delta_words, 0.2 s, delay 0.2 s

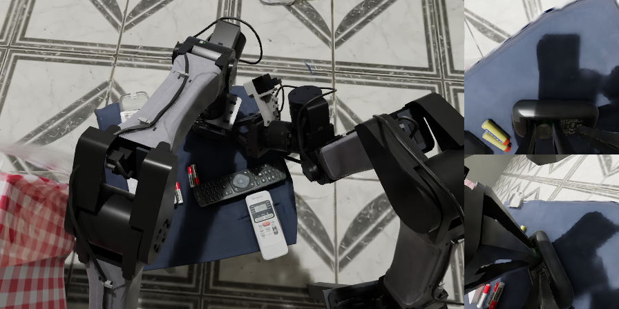R -2 699 285, -85 43 31, 52 63 57, 0. L -43 693 297, -4 100 6, 95 6 -32, 19. Camera 716, 0 95 31, 100 0 0

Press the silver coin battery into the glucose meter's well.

R right 1 down 4 near 1 tipnear 1 tipright 1 L right 2 down 2 away 3 tipaway 0 close 4
